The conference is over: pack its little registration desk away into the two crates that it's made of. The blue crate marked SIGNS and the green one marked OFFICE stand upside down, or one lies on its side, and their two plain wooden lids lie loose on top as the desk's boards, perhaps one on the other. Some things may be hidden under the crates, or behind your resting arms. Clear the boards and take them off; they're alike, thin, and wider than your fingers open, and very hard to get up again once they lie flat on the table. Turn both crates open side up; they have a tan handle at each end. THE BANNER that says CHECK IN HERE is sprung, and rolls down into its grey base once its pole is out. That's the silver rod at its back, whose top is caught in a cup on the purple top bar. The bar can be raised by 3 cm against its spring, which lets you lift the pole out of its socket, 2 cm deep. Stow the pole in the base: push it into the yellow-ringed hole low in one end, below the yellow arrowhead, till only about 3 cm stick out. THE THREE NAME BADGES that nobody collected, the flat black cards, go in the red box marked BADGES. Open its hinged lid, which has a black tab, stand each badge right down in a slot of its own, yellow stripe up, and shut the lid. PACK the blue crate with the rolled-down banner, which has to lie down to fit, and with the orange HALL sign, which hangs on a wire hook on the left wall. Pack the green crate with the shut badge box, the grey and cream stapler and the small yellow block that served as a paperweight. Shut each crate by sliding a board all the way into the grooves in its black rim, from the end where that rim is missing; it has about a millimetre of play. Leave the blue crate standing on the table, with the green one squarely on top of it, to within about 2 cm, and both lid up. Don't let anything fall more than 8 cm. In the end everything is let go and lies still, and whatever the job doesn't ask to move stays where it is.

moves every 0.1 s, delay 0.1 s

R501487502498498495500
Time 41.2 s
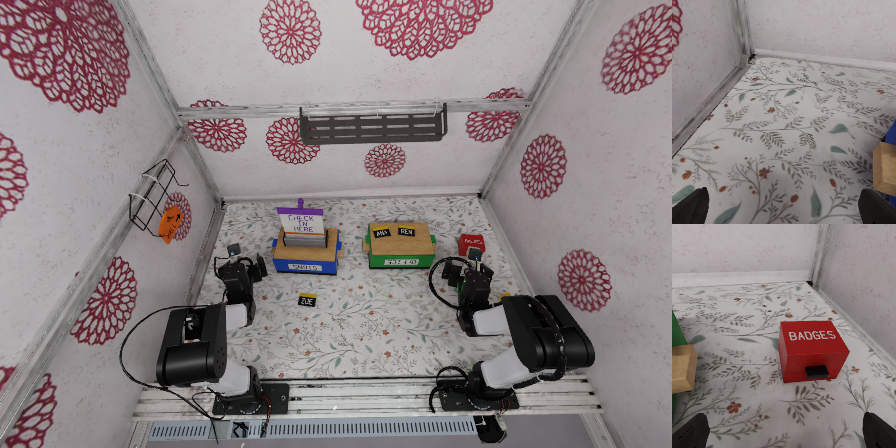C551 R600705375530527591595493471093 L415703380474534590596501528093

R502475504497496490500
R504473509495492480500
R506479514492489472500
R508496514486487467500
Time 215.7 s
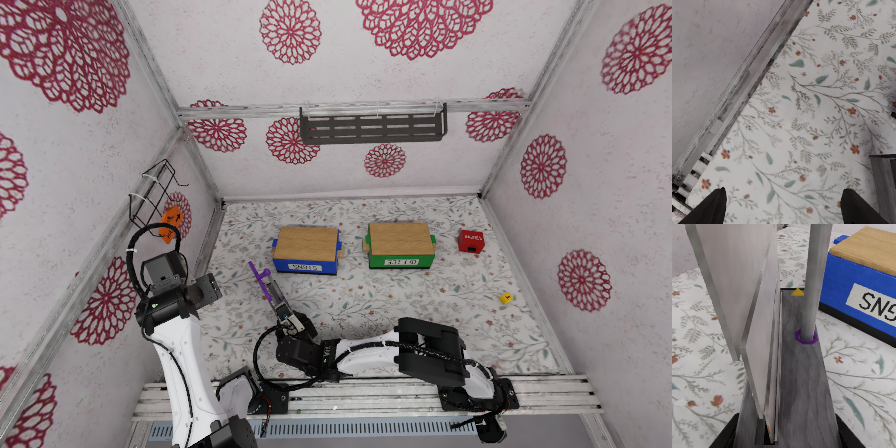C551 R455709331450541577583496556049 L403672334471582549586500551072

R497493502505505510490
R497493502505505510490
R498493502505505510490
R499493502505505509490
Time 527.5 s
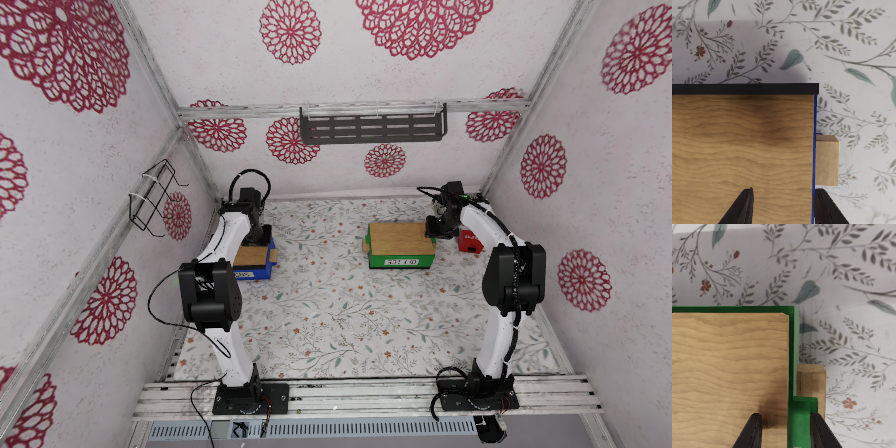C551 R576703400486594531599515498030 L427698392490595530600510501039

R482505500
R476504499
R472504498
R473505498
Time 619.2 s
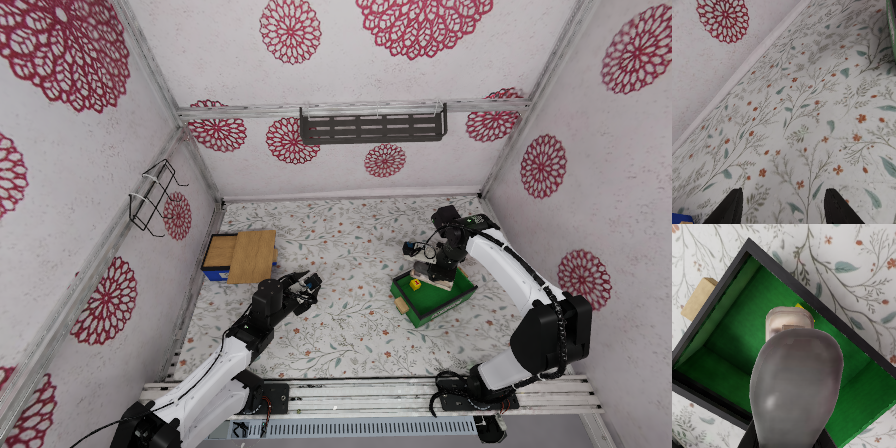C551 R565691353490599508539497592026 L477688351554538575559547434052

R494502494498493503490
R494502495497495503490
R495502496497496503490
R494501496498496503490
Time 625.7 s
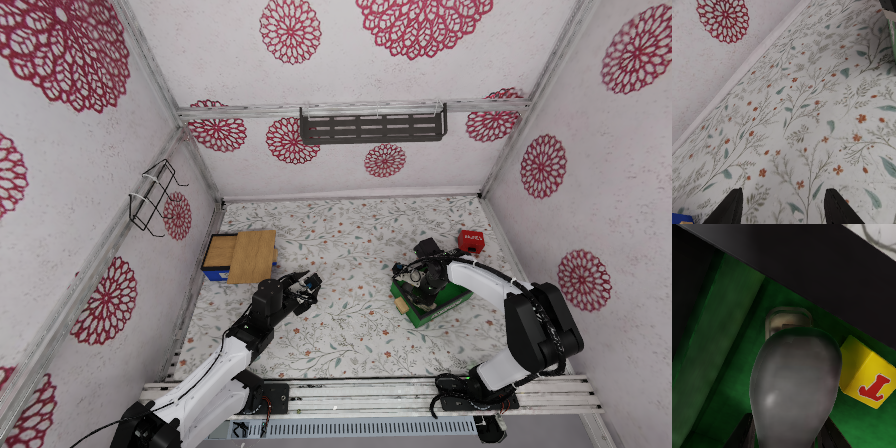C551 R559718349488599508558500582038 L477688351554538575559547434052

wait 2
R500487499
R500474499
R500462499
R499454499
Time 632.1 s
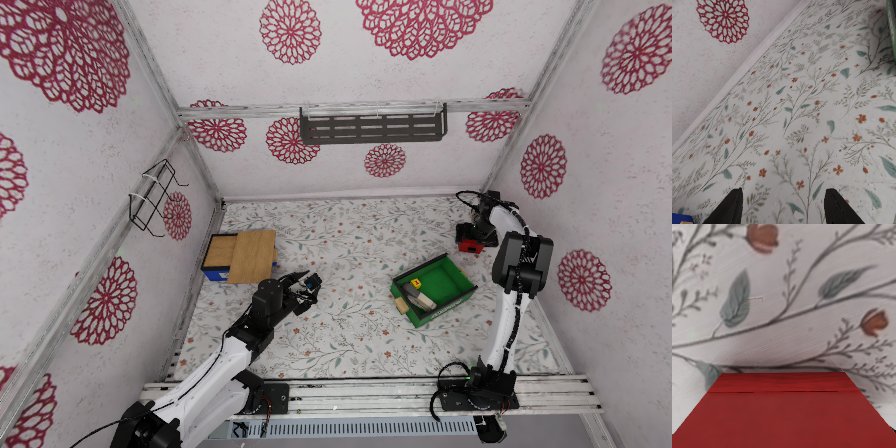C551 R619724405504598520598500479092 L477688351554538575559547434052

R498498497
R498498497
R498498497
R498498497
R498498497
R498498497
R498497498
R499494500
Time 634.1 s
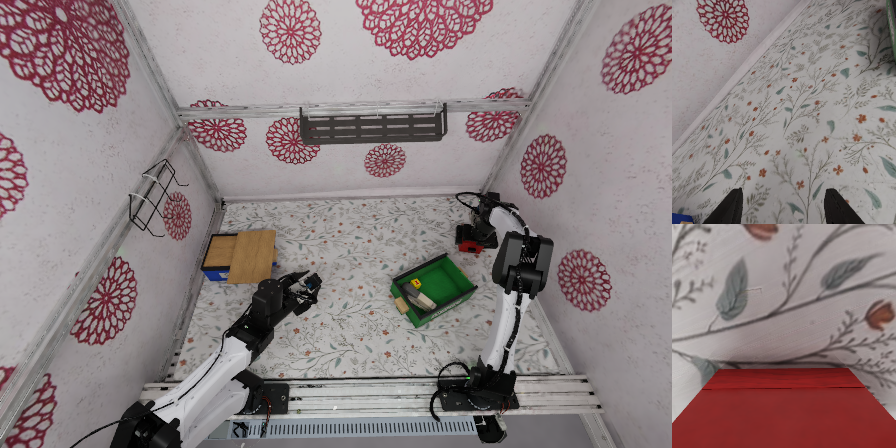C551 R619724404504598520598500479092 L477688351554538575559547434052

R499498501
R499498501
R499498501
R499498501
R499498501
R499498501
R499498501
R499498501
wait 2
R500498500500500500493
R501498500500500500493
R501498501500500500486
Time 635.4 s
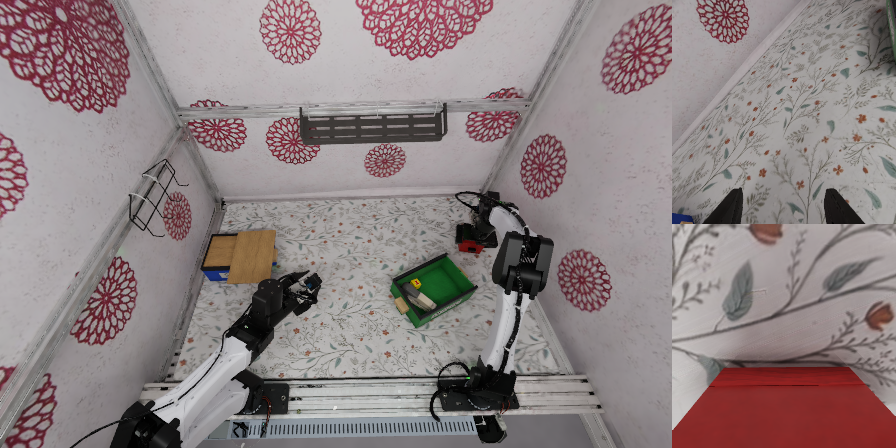C551 R619724404504598520598500479086 L477688351554538575559547434052

R501498501501500500486
R501498502501500500486
R501498502501500500486
R500498501500500500493
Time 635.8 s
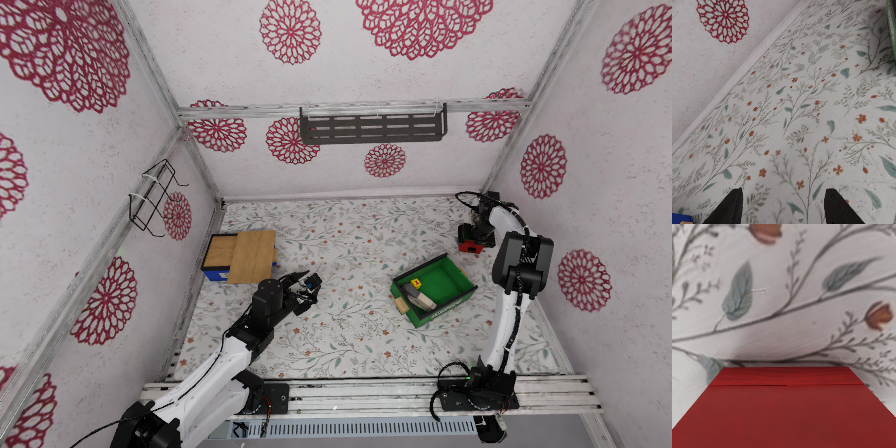C551 R619724404504598520598500479074 L477688351554538575559547434052

R500498501500500500493
R500484499501500500493
R500470498
R496458482
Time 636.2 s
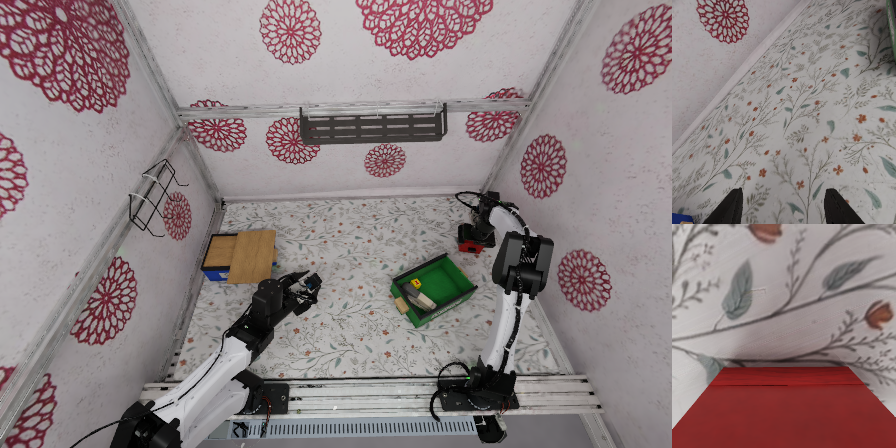C551 R618724403503598518598500479074 L477688351554538575559547434052

R492449470
R487453462503498500490
R484465461501496500490
R483480464500494500490
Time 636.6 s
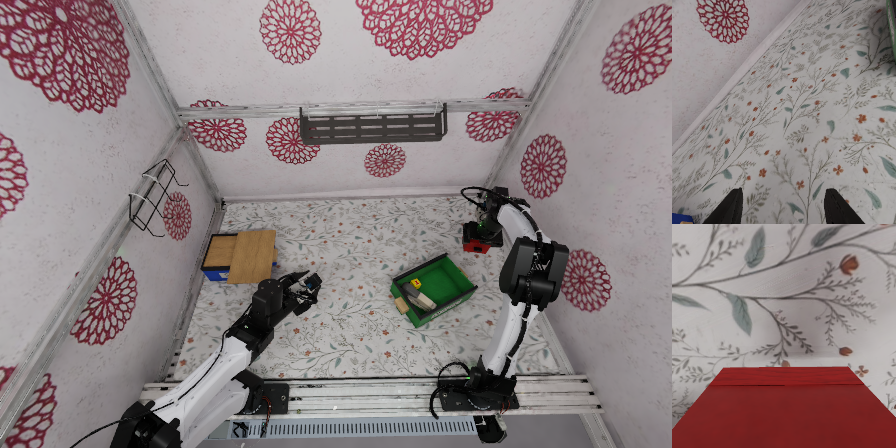C551 R615707392504598521598500479074 L477688351554538575559547434052

R478493465498490501490
R474497466499486501490
R472494468500484500490
R480494481502487500490
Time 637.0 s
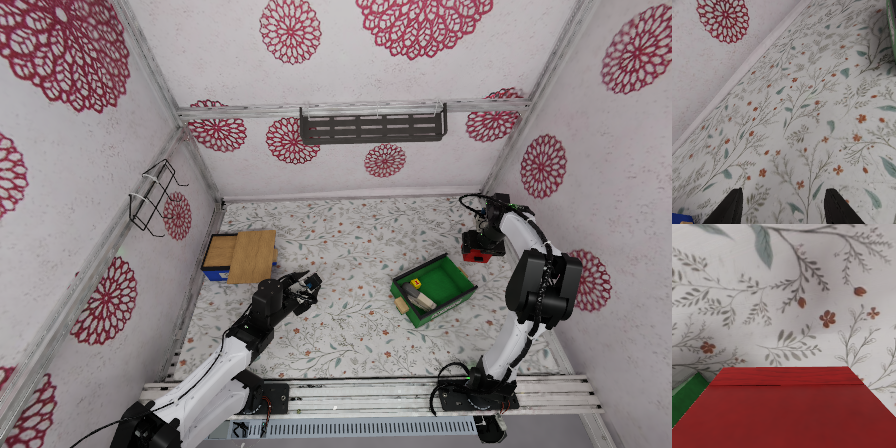C551 R608705379503598517599499488074 L477688351554538575559547434052

R479493483503487501490
R478495481503486501490
R472497472501484502490
R477497480501486502490
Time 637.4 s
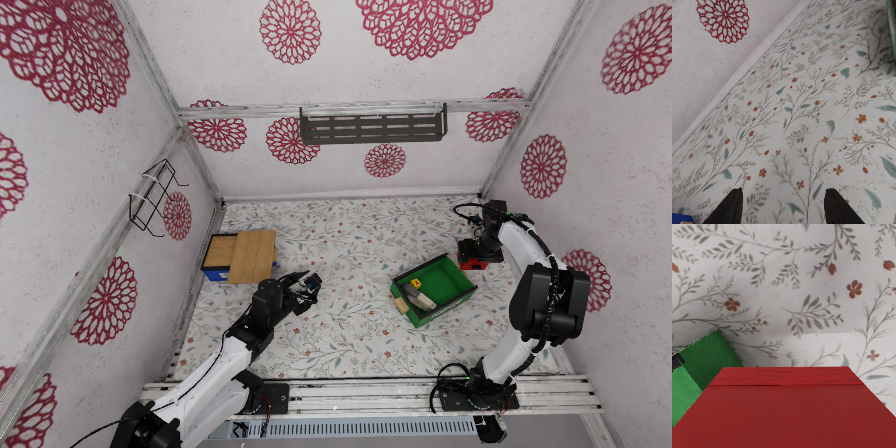C551 R601703371502598519600498500074 L477688351554538575559547434052

R477496481502486502490
R475497477501486502490
R470498469500484502490
R476497478500487502490
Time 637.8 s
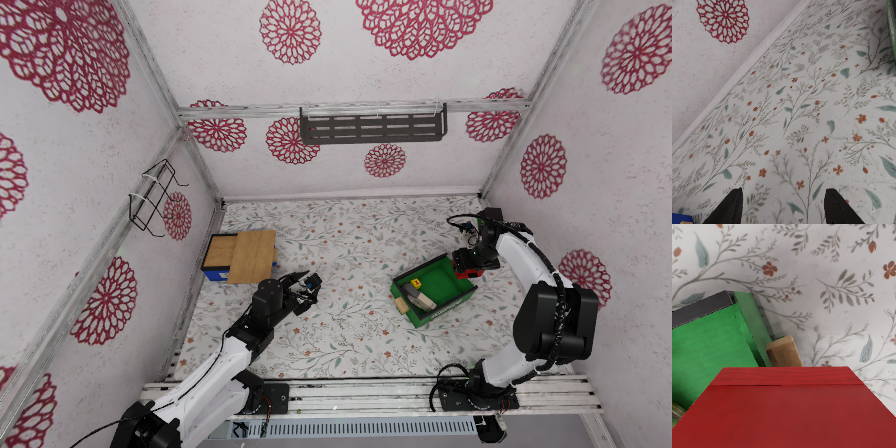C551 R594701363499598520599498512074 L477688351554538575559547434052

R477497478500487502490
R476499475499486502490
R470500467498484502490
R477500475499487502490
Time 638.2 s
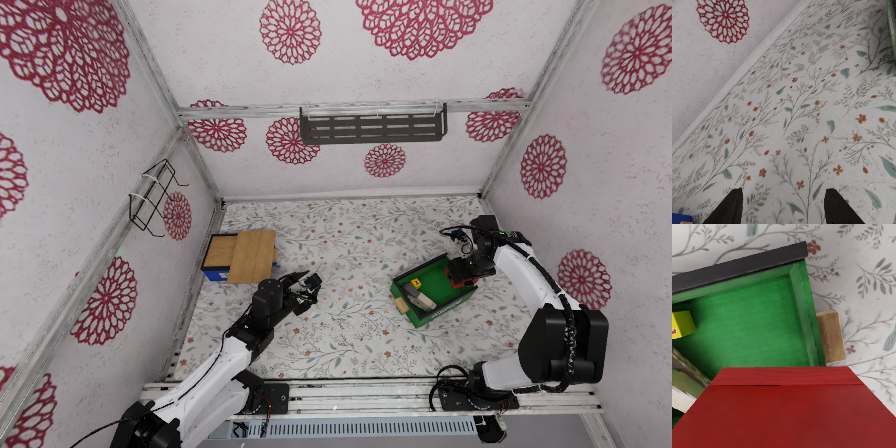C551 R587698354497598521597498525074 L477688351554538575559547434052

R476499483499487502490
R474500490498487502490
R478502493498489502490
R485502504498492502490
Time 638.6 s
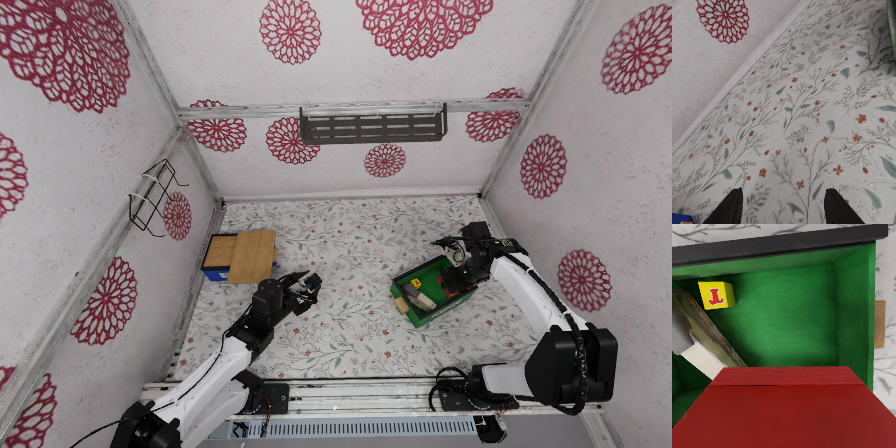C551 R579697350494598520593498536074 L477688351554538575559547434052

R493502513499496502490
R494502519499497502490
R493502522499497502490
R493501521500497502490
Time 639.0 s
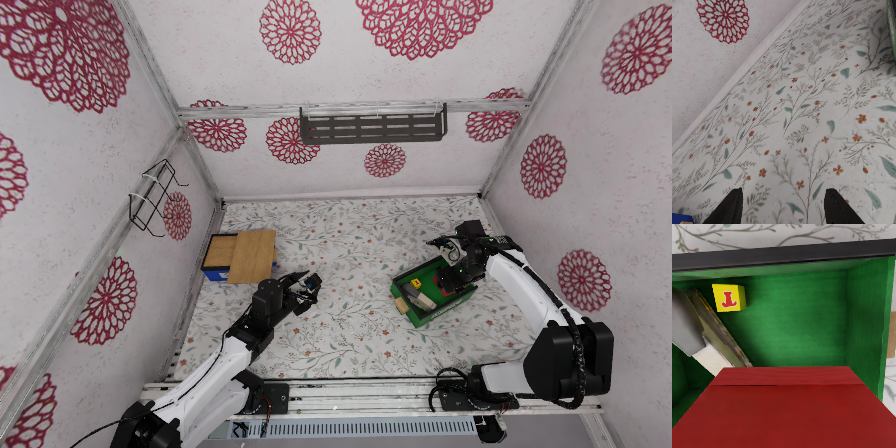C551 R579697353494598519593498537074 L477688351554538575559547434052

R493501519500497502490
R494501518500497502490
R494502517500497502490
R494502517500497502490
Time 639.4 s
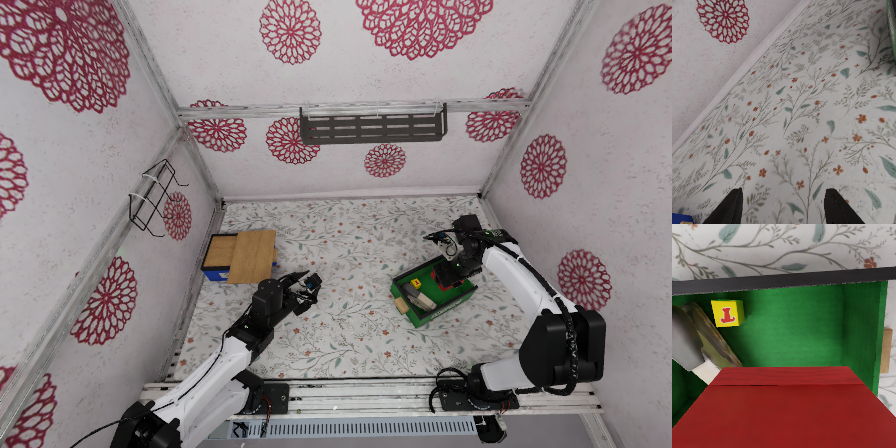C551 R578697356494598519593499538074 L477688351554538575559547434052

R494502515500497502490
R494502513501498502490
R495502510501498502490
R495502509500498502490
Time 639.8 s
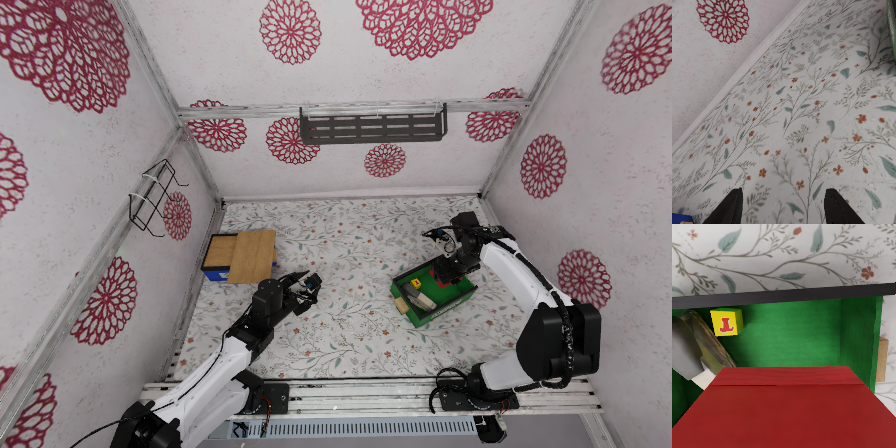C551 R577697358494598519593498538074 L477688351554538575559547434052

R496502508
R496502508
R496503508
R496503508
R496503508
R496503508
R496503508
R496502506
R497501504
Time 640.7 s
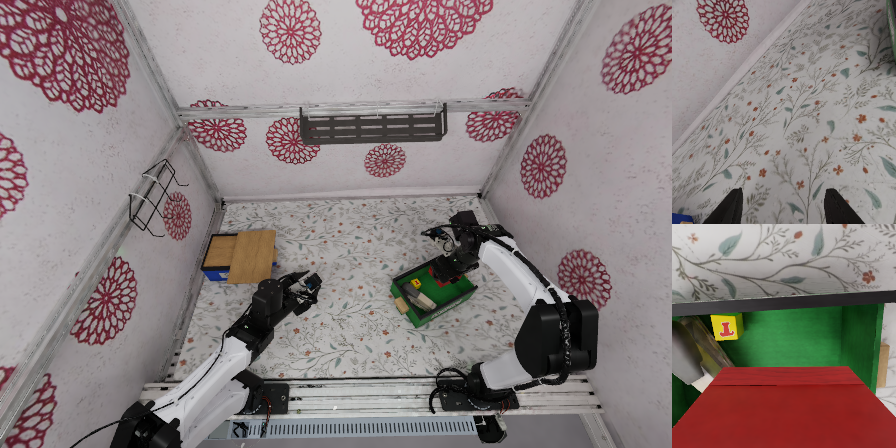C551 R577698359493598518592500538074 L477688351554538575559547434052

R498499502
R499499502
R499499502
R499499502
R499499502
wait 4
R499511501
R498522501
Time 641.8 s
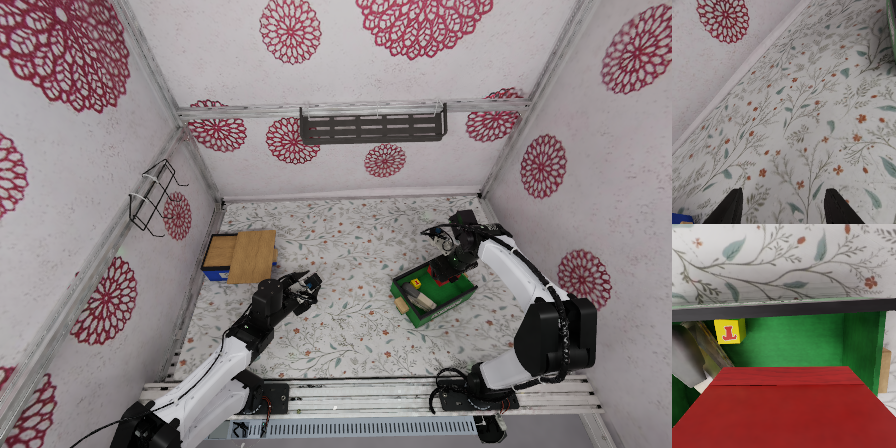C551 R576697360492598519592500539074 L477688351554538575559547434052

R499532500
R499539497
R501539498
R501536500
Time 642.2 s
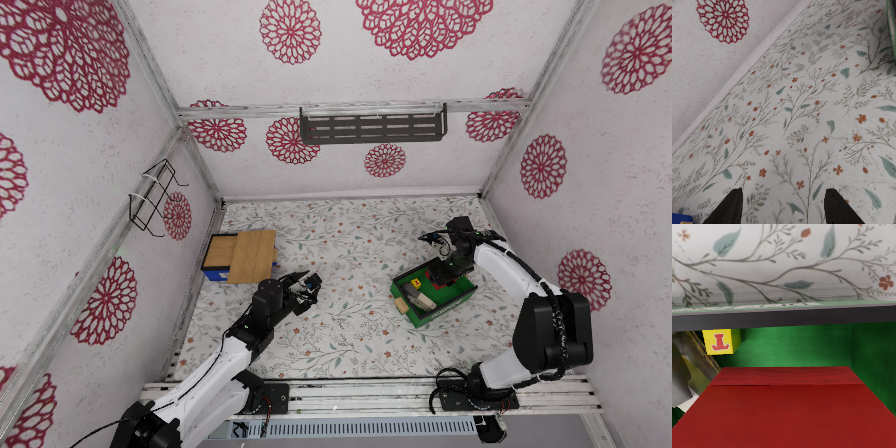C551 R576707360492598518592500539074 L477688351554538575559547434052

R501526501
R501522502
R502520501
R502522499
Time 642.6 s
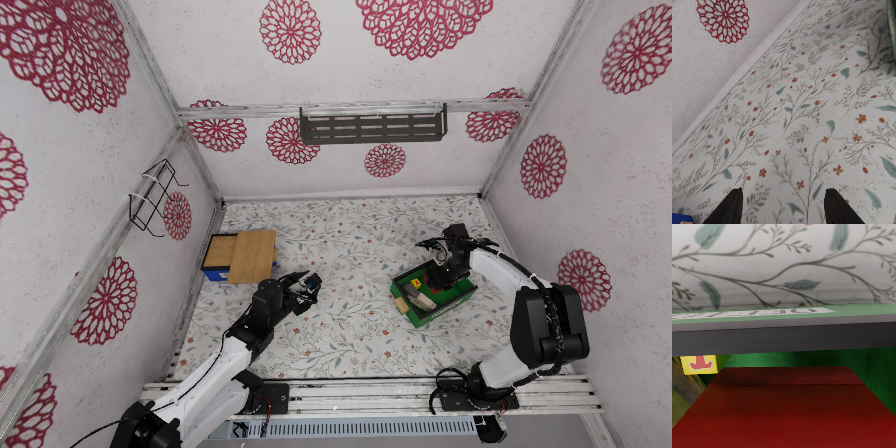C551 R576713361492598520592500540074 L477688351554538575559547434052

R503522496
R503519496
R503516496
R503515496
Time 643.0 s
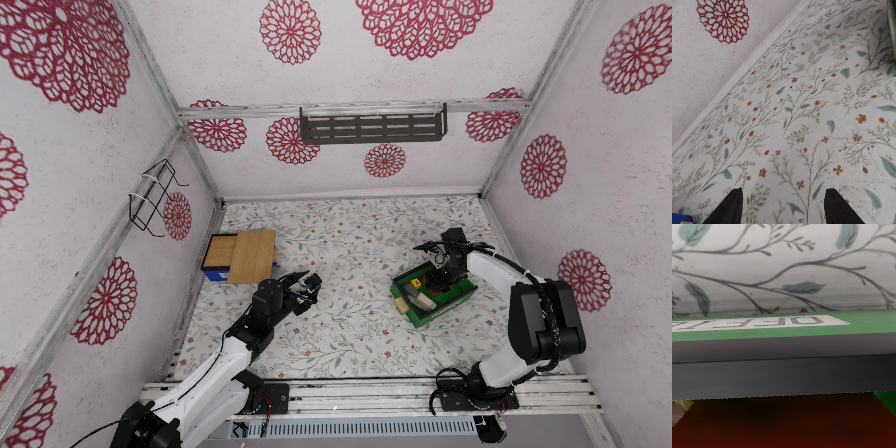C551 R576718362492598520592500540074 L477688351554538575559547434052

R503516495
R503516494
R503514493
R503511493
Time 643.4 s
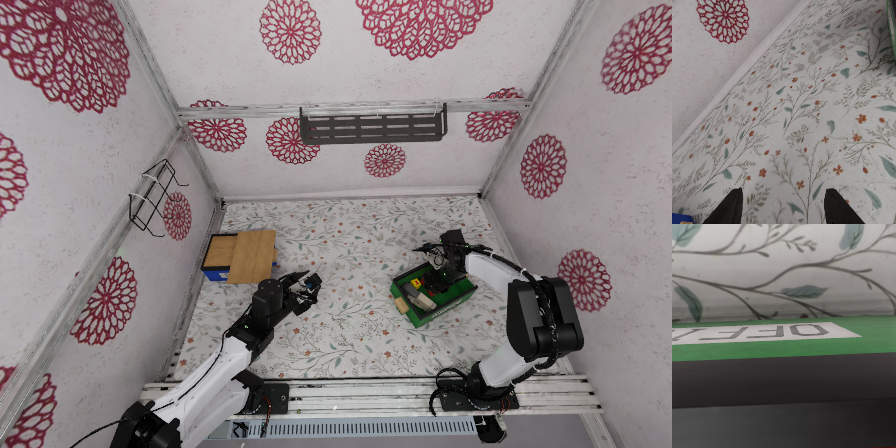C551 R576720362492598520592500540074 L477688351554538575559547434052

R503508493
R503508493
R503508492
R503508492
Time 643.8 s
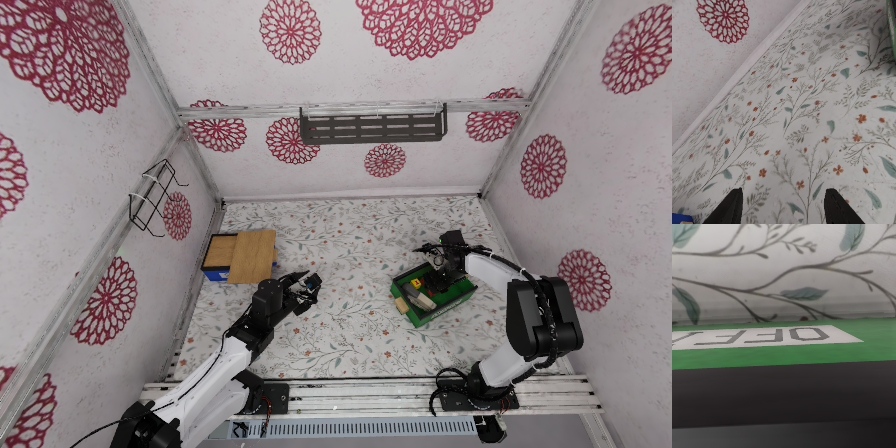C551 R576721362492597521592499540074 L477688351554538575559547434052

R503508491
R503508492
R503508492
R503508492
R503508492
R503507492
R503507492
R502505493
R502505493
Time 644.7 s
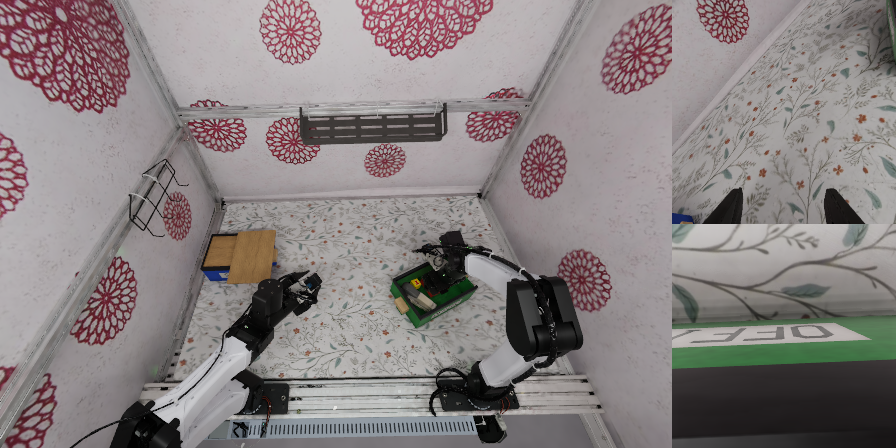C551 R576721362492598520592500540074 L477688351554538575559547434052

R502505494
R502505494
R502505494
R502505494
R502505494
R502504495
R502503496
R501501498
hold
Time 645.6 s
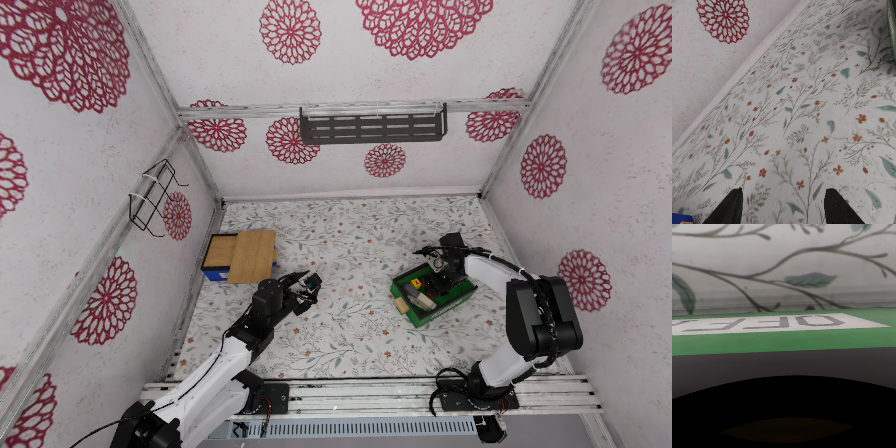C551 R576722360492598519592500540074 L477688351554538575559547434052

hold
hold
R501500499500500500514
R501500499500500500509
R501500499500500500506
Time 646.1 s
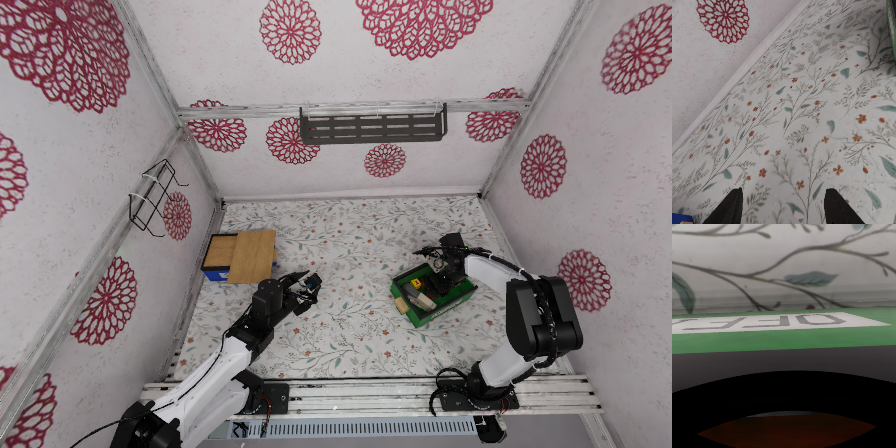C551 R576722361492598519592500540085 L477688351554538575559547434052

hold
R501501498
R501501498
R501501498
R501487498
R501474498
R500461499 L524502497495502500500
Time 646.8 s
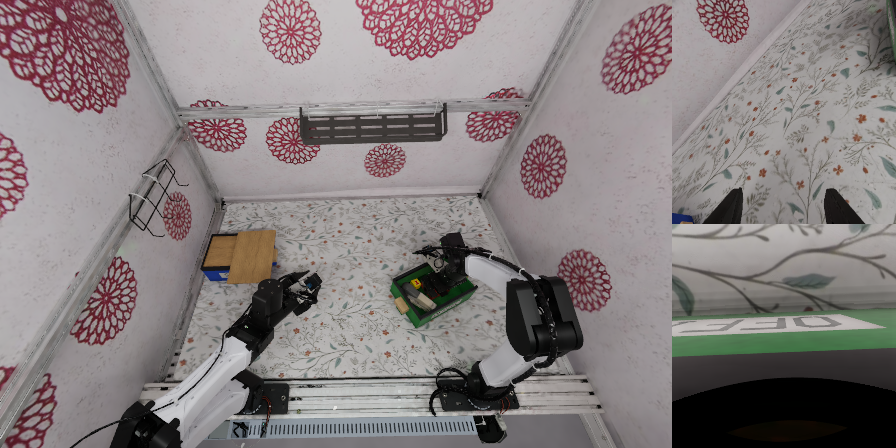C551 R577721360492598518592501540083 L477688351554538575559547434052

R500451501 L547505493491503500500
R504450497502502500500 L566504491487503500500
R508453490501505500500 L566504493486500500500
R520456480503513500500 L561504495486497500500
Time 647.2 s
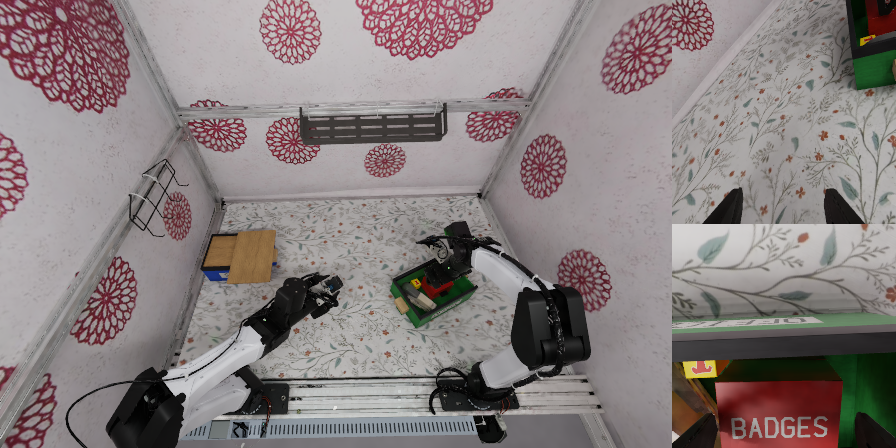C551 R577707362492597522592499539083 L497691347560548565551540424052

R529456474506520500500 L560503496486496499500
R541455469510528500500 L561506494485496500495
R548459464511533499500 L562508493484497500495
R551464461511537499500 L563509491484498501500
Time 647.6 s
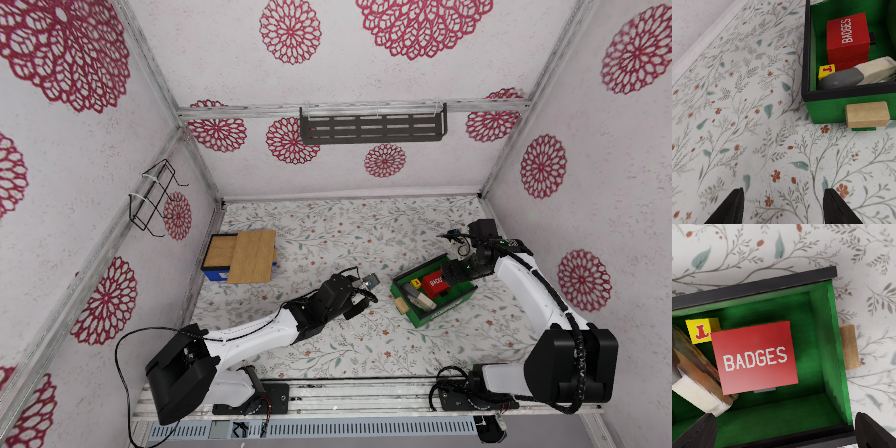C551 R588692354496593535598497517083 L520691344561556556549530418048

R552466462511538499500 L562511491484499502500
R552465463511538499500 L562512489484500503500
R552465464512538500500 L562513488483500503500
R545469468510533500500 L562515487483501504500
